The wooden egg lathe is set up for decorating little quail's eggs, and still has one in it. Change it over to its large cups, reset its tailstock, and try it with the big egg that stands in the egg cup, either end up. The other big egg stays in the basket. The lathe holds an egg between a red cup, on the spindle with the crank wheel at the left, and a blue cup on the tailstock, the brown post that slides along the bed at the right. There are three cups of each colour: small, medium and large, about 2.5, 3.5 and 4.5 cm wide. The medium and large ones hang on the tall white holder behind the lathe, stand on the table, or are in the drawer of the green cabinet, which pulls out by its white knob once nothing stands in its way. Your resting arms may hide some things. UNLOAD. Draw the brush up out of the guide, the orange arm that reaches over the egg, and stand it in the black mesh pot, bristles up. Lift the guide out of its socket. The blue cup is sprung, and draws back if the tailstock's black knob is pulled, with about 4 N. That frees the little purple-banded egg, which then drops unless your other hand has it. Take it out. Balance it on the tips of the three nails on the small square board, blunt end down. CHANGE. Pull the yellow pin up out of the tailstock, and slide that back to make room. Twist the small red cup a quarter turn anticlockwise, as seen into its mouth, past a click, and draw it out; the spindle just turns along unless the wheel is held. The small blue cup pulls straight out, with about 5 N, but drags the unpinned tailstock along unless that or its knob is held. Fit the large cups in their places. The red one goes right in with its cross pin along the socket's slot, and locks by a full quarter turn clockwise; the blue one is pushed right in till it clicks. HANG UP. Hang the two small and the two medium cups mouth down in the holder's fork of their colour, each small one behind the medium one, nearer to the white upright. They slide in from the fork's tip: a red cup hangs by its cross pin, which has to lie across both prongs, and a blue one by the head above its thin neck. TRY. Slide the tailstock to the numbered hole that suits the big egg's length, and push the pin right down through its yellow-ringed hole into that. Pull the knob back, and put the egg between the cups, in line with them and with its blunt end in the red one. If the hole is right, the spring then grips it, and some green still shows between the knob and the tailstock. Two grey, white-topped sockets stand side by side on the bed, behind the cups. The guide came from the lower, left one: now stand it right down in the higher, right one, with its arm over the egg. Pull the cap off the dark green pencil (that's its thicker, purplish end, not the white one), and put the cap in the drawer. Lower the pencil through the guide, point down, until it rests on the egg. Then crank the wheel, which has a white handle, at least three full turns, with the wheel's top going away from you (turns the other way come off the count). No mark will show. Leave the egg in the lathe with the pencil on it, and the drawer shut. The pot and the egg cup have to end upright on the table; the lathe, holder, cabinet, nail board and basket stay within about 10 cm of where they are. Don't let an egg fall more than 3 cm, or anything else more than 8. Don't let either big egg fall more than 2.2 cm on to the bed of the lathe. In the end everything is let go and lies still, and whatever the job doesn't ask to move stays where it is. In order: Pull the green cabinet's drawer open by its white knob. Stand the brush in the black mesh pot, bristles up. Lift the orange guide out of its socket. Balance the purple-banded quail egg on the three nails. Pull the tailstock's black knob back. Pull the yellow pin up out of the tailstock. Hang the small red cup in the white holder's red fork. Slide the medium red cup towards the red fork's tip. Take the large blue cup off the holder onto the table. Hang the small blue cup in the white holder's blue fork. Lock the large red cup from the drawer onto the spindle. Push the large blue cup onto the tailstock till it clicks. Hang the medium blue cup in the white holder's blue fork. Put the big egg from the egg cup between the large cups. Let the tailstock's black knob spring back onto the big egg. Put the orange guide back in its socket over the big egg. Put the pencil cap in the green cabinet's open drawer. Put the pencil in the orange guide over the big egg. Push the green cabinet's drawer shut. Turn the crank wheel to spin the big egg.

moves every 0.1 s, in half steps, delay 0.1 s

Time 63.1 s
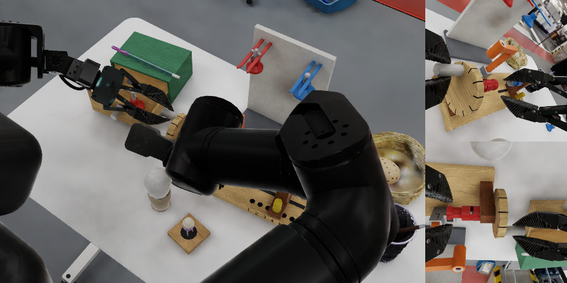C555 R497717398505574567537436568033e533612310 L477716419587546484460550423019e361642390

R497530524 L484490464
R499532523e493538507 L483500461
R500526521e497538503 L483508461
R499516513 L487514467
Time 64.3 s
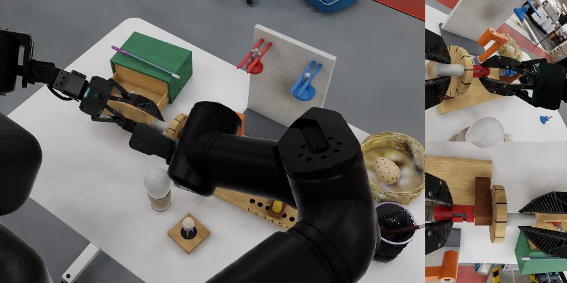C555 R496723403504574568536436568019e532620310 L472715411588545484460551424019e355640388

L512496516
L517496529
L517502529
L512504516
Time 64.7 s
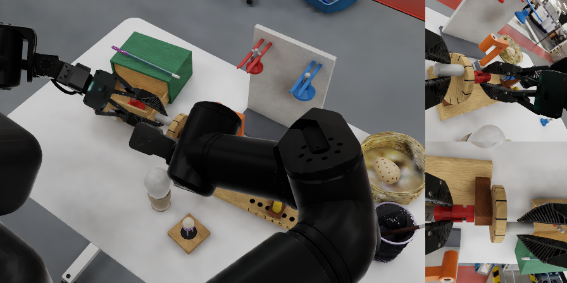C555 R496723403504574568536436568019e532621310 L475715416588546484460550424019e358641389

Re507510493 L509508514
Re507512493 L509510511
L509510511e513518498
L506510508e511516496
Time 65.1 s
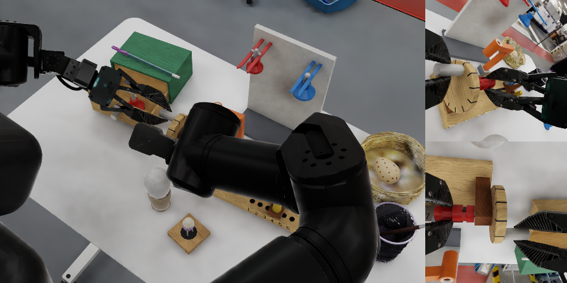C555 R496723403504574568536436568019e533622309 L477716419587546484459550424019e362643390

L507510507
L507512507
L507512507
L503508503
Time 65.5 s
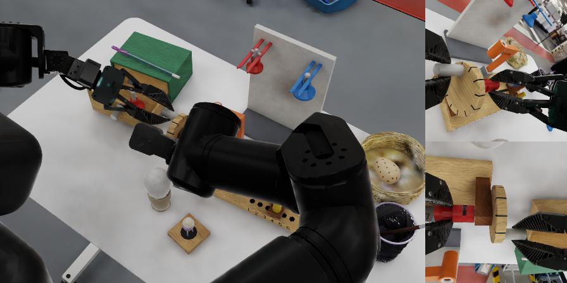C555 R496723403504574568536436568019e533622309 L477718421587546484459550424019e363645390

L503502500
hold
L501500499500500500516
L503500497500500500516
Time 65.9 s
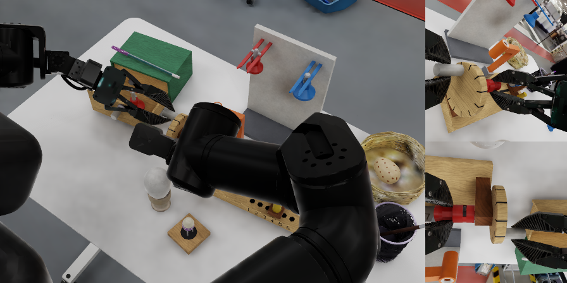C555 R496723403504574568536436568019e533622309 L478718421587546484459550424019e364645390

L501500499500500500514
L497502503500500500506
L497502503
hold
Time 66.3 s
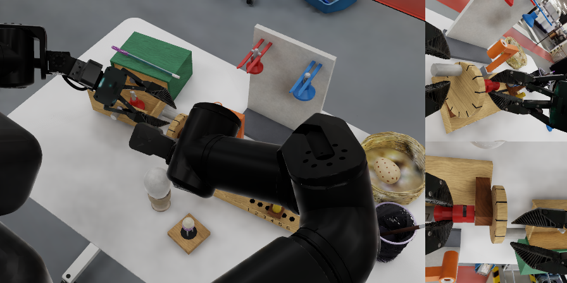C555 R496723403504574568536436568019e533622309 L478718420587546483459550424033e364645390

hold
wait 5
R504500498
R505500497
R511500494
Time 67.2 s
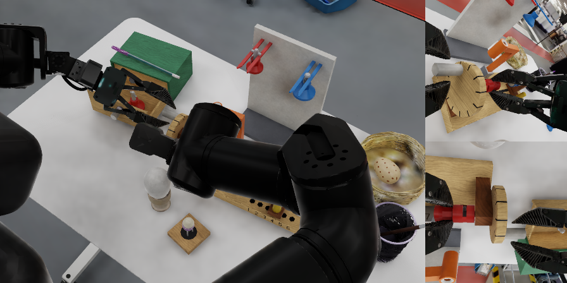C555 R497723403504574568536436568019e533622309 L478718420587546483459550424033e364646390

R517500493
R500500500
R500500500
hold
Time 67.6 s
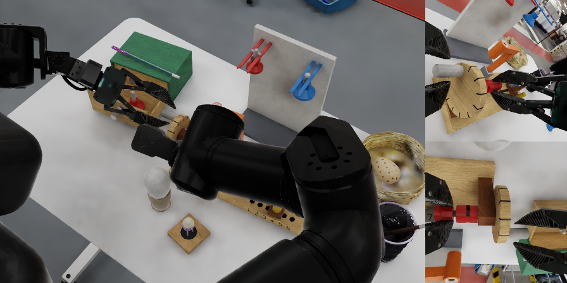C555 R497723402504574567536436568019e534622308 L478718420587546483459550424033e364646390

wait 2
L500500497
L498498496
L498498496500500500467
L497500500501498501467
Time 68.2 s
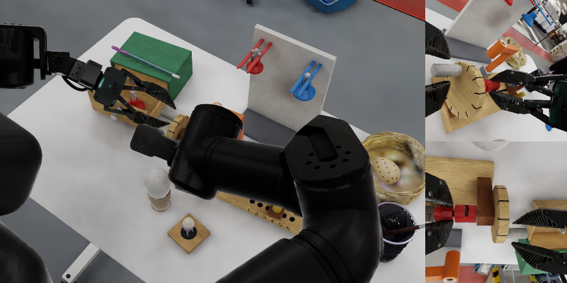C555 R497723402504574568536436568019e534622309 L478718420588545483459550424025e364645389

L500502500501498501475
L500500500500500500482
L499500501500500500482
L499500501500500500482
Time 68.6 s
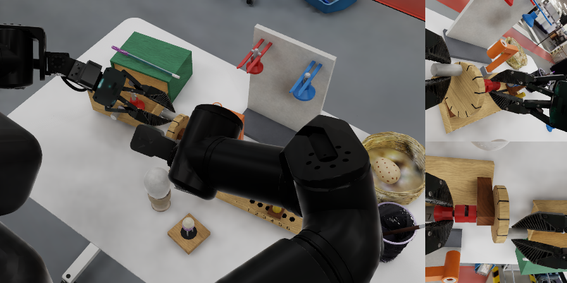C555 R497723402504574568536436568019e534622309 L478718420588545484460550423019e364645389

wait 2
L500506503
L500510506
L500508506
L500506503
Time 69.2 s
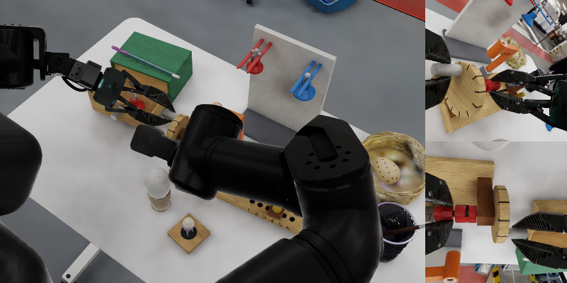C555 R497723402504574568536436568019e534622309 L478718420588545483460551424019e364646389

L500506503500498503516
L500506503500498503516
L500504503500500500514
L500500500500502500506
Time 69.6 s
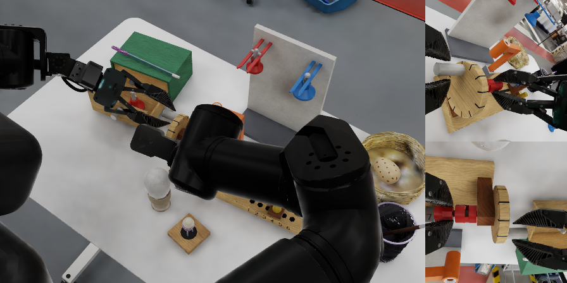C555 R497723402504574568536436568019e534622309 L478719421588546484460550424032e364646389

hold
hold
L503498500
hold
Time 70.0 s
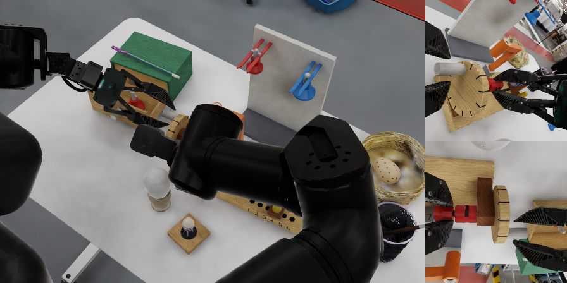C555 R497723402504574568536436568019e534622308 L478719421587546483459550424033e365646389

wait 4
R504500498
R505500497
R510500495
R512500495
R517500493
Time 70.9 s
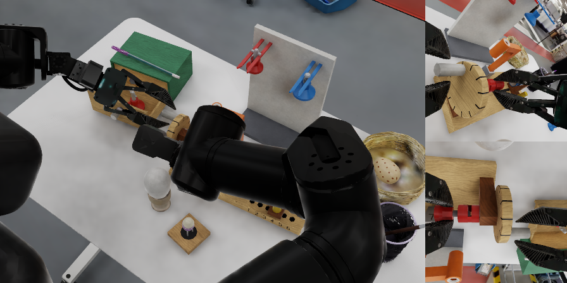C555 R499723401504574567536436568019e535621307 L478719421587546483459550424033e365646390

R517500493
R515500495
R515500495
R515500495e512504484
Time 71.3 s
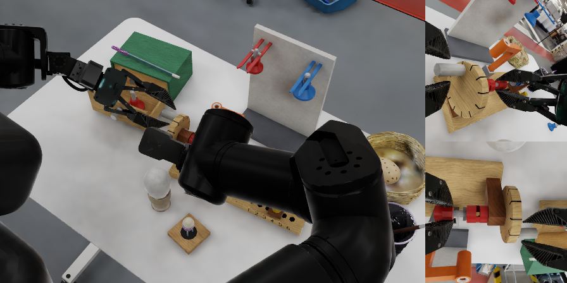C555 R502723400504574567536436568019e537621305 L478719421587546483459550424033e365646390

R517500496e512504484
R514500496
R507500498
R504500501
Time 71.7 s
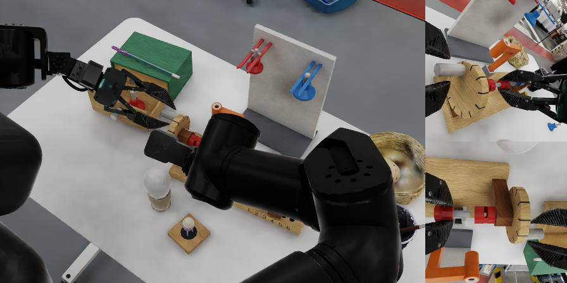C555 R503723399504574567536436568019e538621304 L478719421587546483459550424033e365646390

R502498504
R503498505
R503498505
R503498505
hold
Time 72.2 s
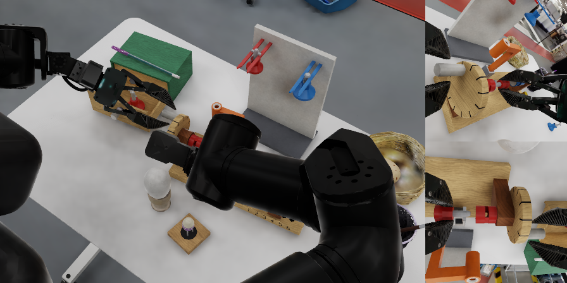C555 R504723399504574567536436568019e538621303 L478719421587546483459550424033e365646390

hold
hold
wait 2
R497490495 L492494501
R498482490 L482490503
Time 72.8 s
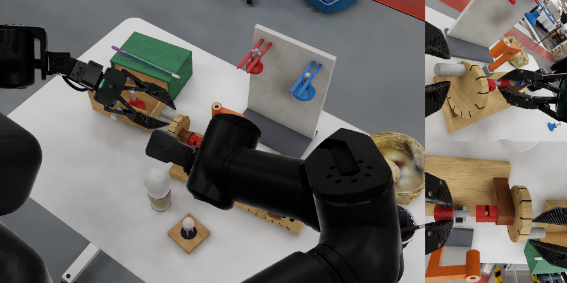C555 R503722398504574567536436568019e539620302 L477719421587546483459550424033e363645389

R503464481503500503490 L469480505500496497500
R507452477506502505490 L465472504498492496500
R516452476511508512490 L477466493495484490500
R522458482517512517490 L492464485493476486500
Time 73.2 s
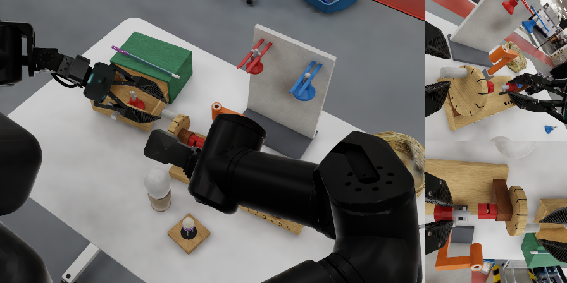C555 R504715395501571570539435565019e542618296 L472713422590542489467551421033e357642388

R531470482521516521490 L507464471490472484500
R534478482523516525490 L512462468489470482500
R537482482523516528490 L518462465487472481500
R540482482524518527490e523540414 L518464468487470481500
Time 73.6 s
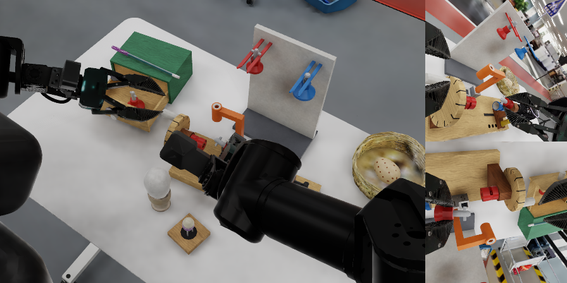C555 R509708393497558581557434549019e548622282 L475704418595530507492548413033e349640385

R538484481523518525490e516542418 L524470476489468479500
R536482481523518528490 L530476478490470481500
R539480483524518527490 L541486483489470482500
R543484482523520525490 L549486487487470481500
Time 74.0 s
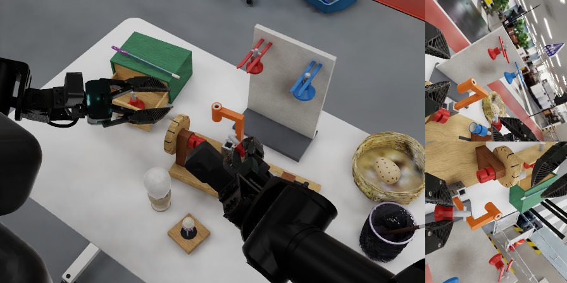C555 R515703390497542591574440530019e551628268 L481698417594517529520542411033e350643384

R541484483523520525490 L550488488489472479500
R540482485524518527490 L548488491490470481500e540556490
R541484483524518527490 L548490494489468482500e546560487
R543486482523518525490 L548486491487468481500
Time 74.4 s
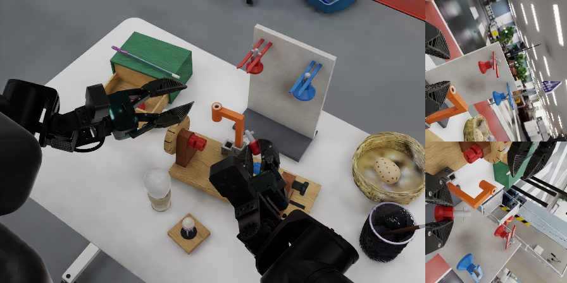C555 R522699388502525597587452511019e550634260 L491695417587506549545531417033e359652383

R540486482523518525490 L548486494489470479500
R539484483523518525490 L548488494489470479500
R539486483523518525490 L547492498490468481500
R539484483523518525490e485540484 L547490498490468481500
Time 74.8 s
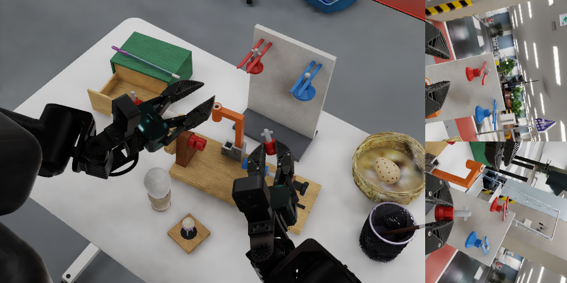C555 R530693384511506599595471491019e548641256 L502691417571498570569515430033e375664379

R536486484523516525490e484542488 L545490500489470482500
R536484484524516527490 L546490503489470482500
R535486488523516525490 L545494516493476486500
R529488488520516523490 L540496524495484490500
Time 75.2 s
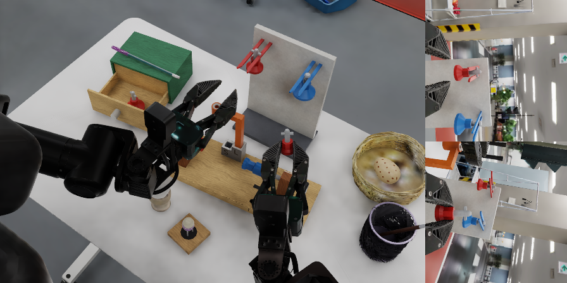C555 R536689382521494598597489479019e546646255 L510689417558495581581503442033e388671374

R519494493511510515490 L519498524498490496500
R511500496505504507490 L514496523e519508487
R508496497504504504490 L514502526e515506489
R505498497503504505490 L511504523
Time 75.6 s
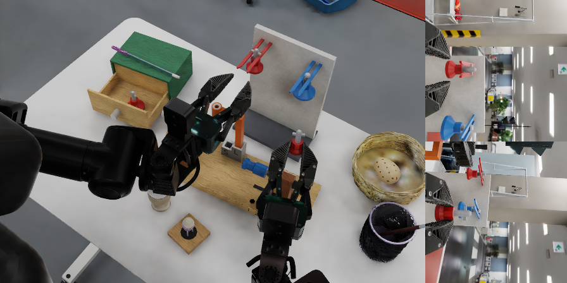C555 R539688381526489596596498474019e544650256 L515688423555494583584501445033e395673371

R504498498 L508504518
R506500500502502504490 L510500516
R504500498 L506500511
L506500511
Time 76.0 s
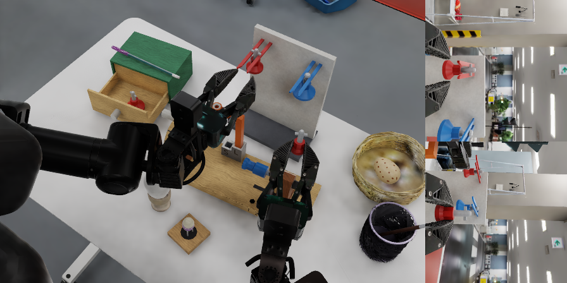C555 R539688380527488596596500473019e544650256 L516688426555495584584501445033e398673371

L506500511
L507500514
L506500511
L503500505
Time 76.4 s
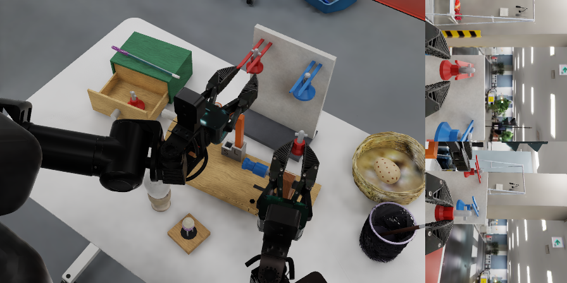C555 R539688380527488596596500473019e544650256 L518689428555495584584501445033e399673371

hold
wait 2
L505498510
L513498519
L517496529
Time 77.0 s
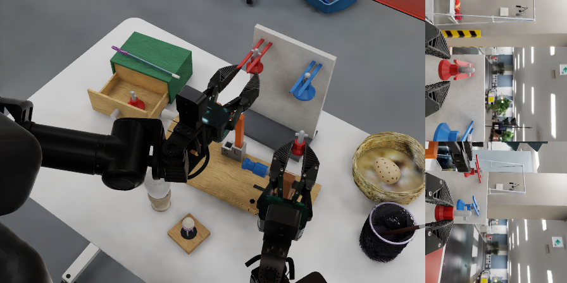C555 R539688380527489596596501473019e544650256 L519688430555495584584501445033e401672371

L520496531
L514496526
L510498516
L503500508500498500466
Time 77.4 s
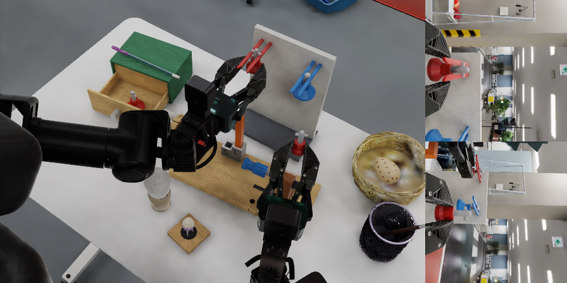C555 R539688380527489596596501473019e544650256 L522688434555495584584501445033e404671371

L500500503500498500466
L500498500500500500475
L500504500500500500482
L500502500500500500482
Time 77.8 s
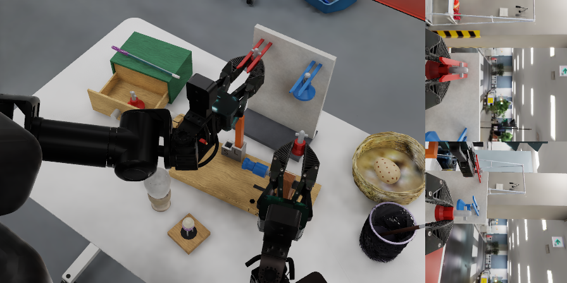C555 R539688380527489595596501473019e544650256 L522688435554494584584500446019e405671371

L500502497500500500482
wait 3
L500500500
L495498493
L492494488
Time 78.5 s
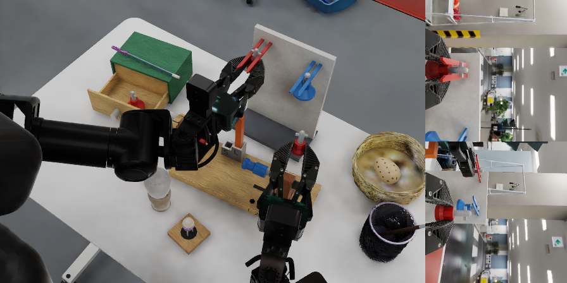C555 R539688380527489595596501472019e544650256 L522687434554494584584500446019e404671371

L483496474
L475498462
L472502454
L473502455
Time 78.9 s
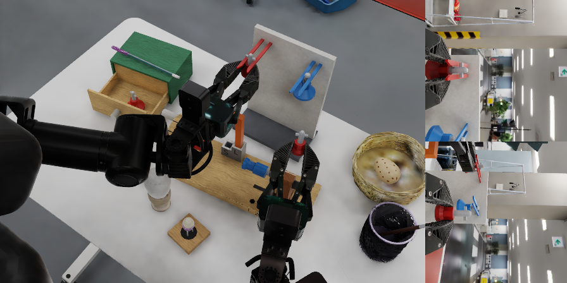C555 R539688380527489595596501472019e544650256 L518687428554494584584500446019e400672371

L484502473
L486502477
L483500480
L484504475
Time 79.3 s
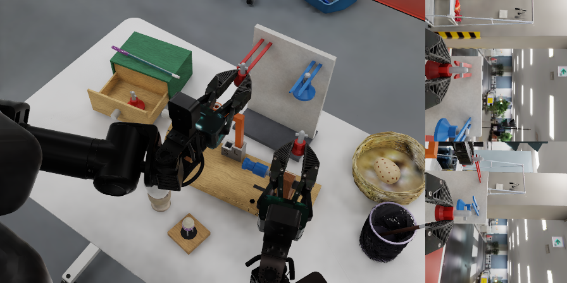C555 R539688380527489595596501472019e544650256 L514687422554494584584500446019e396673371

L487502481
L492502488
L492500491
L491502489
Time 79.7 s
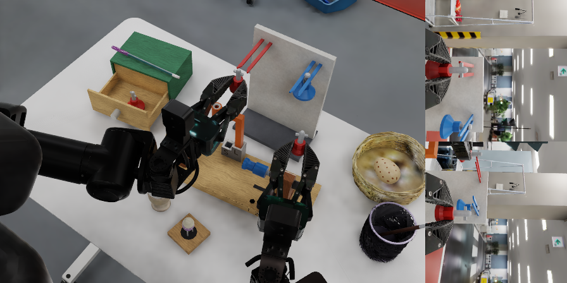C555 R539688380527489595596501473019e544650256 L512687419554494584584500446019e394674371

L489502488
L489502488
L492502491
L497502495
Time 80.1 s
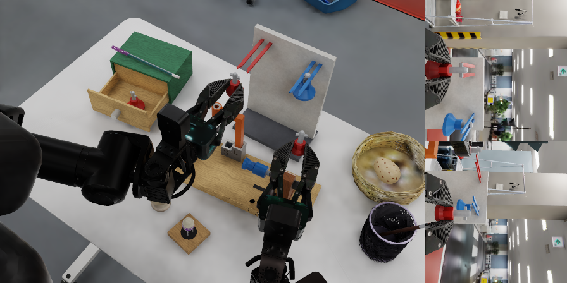C555 R539688380527489595596501472019e544650256 L511687417554494584584500446019e392674371

hold
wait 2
R491498510500502500490 L486500509499502501490
R481498521500504500490 L477500517499506501490
R459496541503504500490 L458500530500510500490
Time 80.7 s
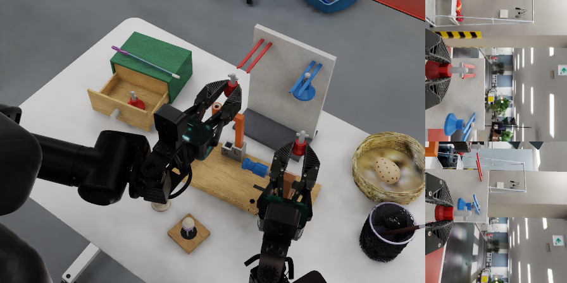C555 R538688383530489595595500470019e543652259 L508687418557495582582501443019e387672373

R450494554503506500490 L447498536500512500490
R455494545 L454498531499508501490
R456494544501504501490 L455496530499508499490
R455494551500508500490 L450494533499512499490
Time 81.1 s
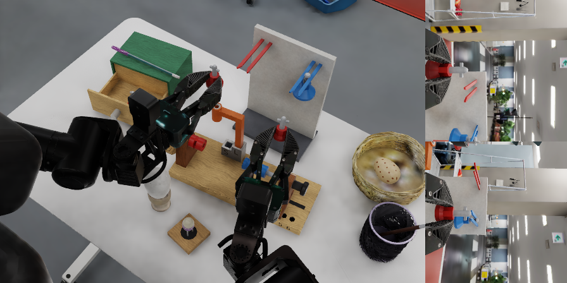C555 R530689391535489593594501465019e539656268 L498687424563496577577500437019e374668376

R444490557503508500490 L440500543499510501490
R447490557503506500490e463534548 L448496537500510500490e436476503
R447494557500506500490e459536546 L452496533499510499490e443480498
R449496551501508501490 L450498533497508500490
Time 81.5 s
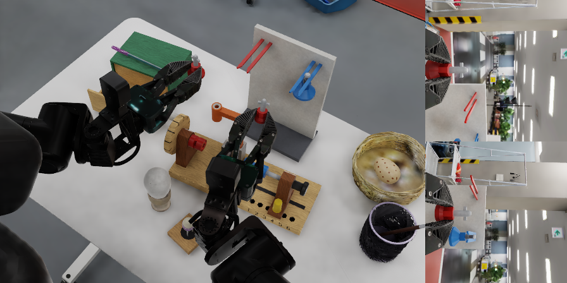C555 R521688401539489592592500461019e534661277 L489687430569497573573500431018e365664378

R454492552503508500490 L463496526500506500490
R460498548500506500490 L477496517500504500490
R467496540 L484500512
R476496530501504501490 L487498512500502500490
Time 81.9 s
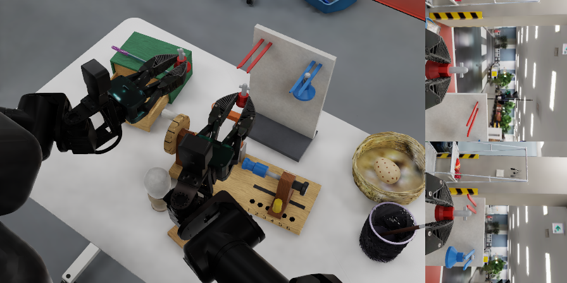C555 R513688410543489590590501457019e527665285 L483687434571497570570501429019e359660378

R486494528 L495496506
R490496526 L496496504
R496498523 L500498503
R496496520500502500490 L500498503
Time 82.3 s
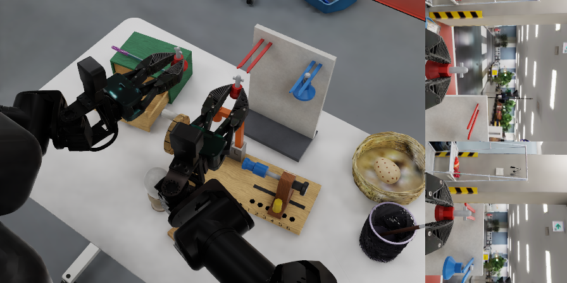C555 R512688415544489589590501456019e524666290 L483687434572497569570501428019e358659378

R495496517
R495494512
R502496513
R505496515e492506503
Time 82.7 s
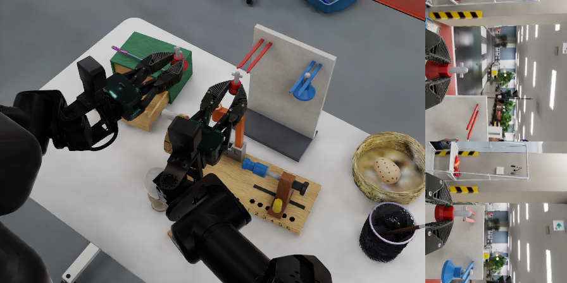C555 R512688417545489589589501455019e522666291 L483687435572497570570501428019e358659378

R505494512e492506501
R500498503
R496498502
R496498502
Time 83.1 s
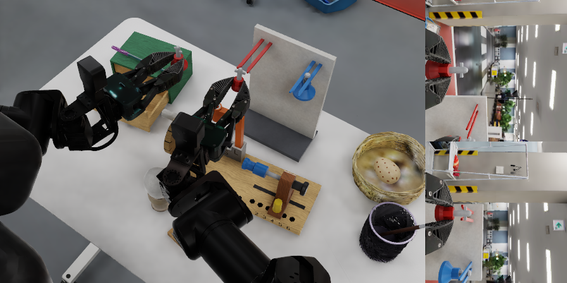C555 R513687418545489589589501455019e521667291 L483687435572497570570501428019e358660378

R496498502
R496498502
R496498502
hold
hold
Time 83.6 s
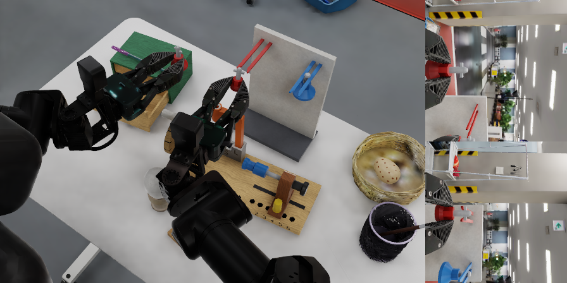C555 R512687418545489589589501455019e521667291 L483687435572497570570501428019e358660378

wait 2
R503500503
R505502507
R508502512
R511502515
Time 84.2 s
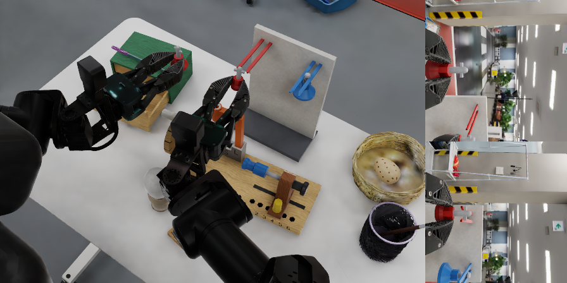C555 R513688420545489589589501455019e521667292 L483687435572497570570501428019e358660378

R514500518
R515498519
R519496527
R523496534
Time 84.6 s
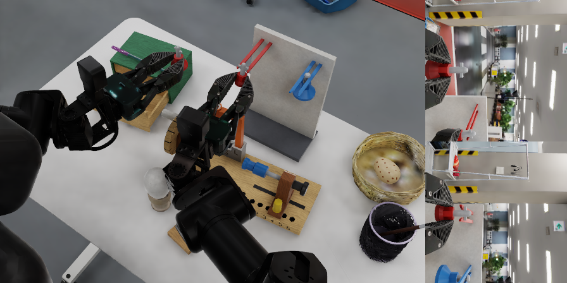C555 R516688424545489589589501455019e519667294 L483687435572497570570501428019e358660378

R517496523
R515496519
R514500520
R516496522
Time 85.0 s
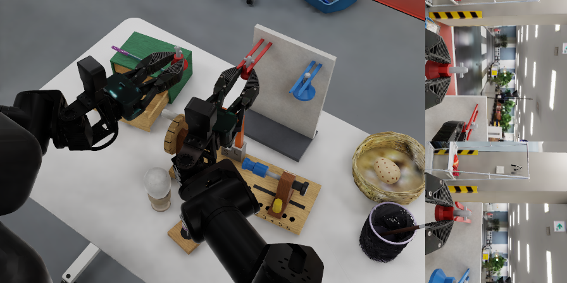C555 R519688428545489589589501455019e517666297 L483687435572497570570501428019e358660378

R513496519
R508496512
R508498509
R509502511
